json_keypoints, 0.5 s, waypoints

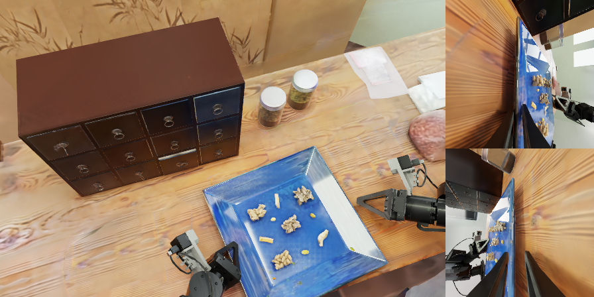R 247 -346 35, 59 69 -43, 1 -53 -85, 27. L 254 -21 25, 60 -65 -46, 4 -56 83, 13. Camera 111 52 804, 43 -16 -89, -34 -94 0
{"right": {"points": [176.9, -428.3, 86.4, 247.0, -333.1, 55.1, 247.4, -358.1, 15.2]}, "left": {"points": [181.5, 57.3, 80.5, 254.5, -29.7, 38.5, 253.2, -11.5, 11.3]}}

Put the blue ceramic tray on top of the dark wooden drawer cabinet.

{"right": {"points": [191.2, -383.5, 71.9, 263.8, -290.3, 40.5, 264.6, -315.9, 1.2]}, "left": {"points": [181.9, 57.0, 80.4, 256.1, -26.3, 34.9, 255.4, -15.4, 18.2]}}
